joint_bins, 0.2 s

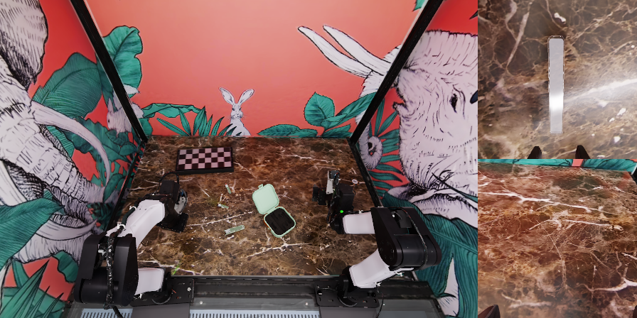R joints 2 91 22 42 7 -4, 385 -318 77, 88 -12 -46, -7 -99 12, 91. L joints -7 75 39 -45 1 9, 216 288 45, 12 -3 -99, -21 -98 0, 24. Camera -121 55 880, 63 0 -78, 1 -100 1

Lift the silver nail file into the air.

128 128 128 128 128 128 255 128 132 126 134 128 128 65
